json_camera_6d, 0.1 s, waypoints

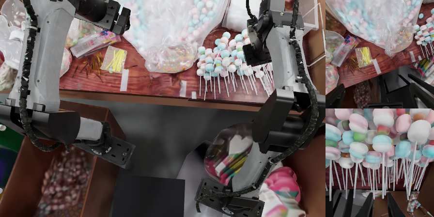R 315 -157 775, 23 16 96, 96 -22 -19, 22. L -137 -235 618, 20 -9 98, 91 38 -15, 93. Camera 814, 0 -34 -94
{"right": {"position": [0.315, -0.157, 0.775], "rotation": [-0.182, -0.961, 0.207, 0.957, -0.222, -0.188], "gripper": 0.022}, "left": {"position": [-0.137, -0.235, 0.618], "rotation": [0.357, -0.921, -0.158, 0.913, 0.380, -0.150], "gripper": 0.093}}

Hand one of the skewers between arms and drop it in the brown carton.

{"right": {"position": [0.322, -0.154, 0.793], "rotation": [-0.170, -0.966, 0.194, 0.959, -0.207, -0.191], "gripper": 0.022}, "left": {"position": [-0.137, -0.235, 0.618], "rotation": [0.357, -0.920, -0.158, 0.913, 0.380, -0.150], "gripper": 0.093}}
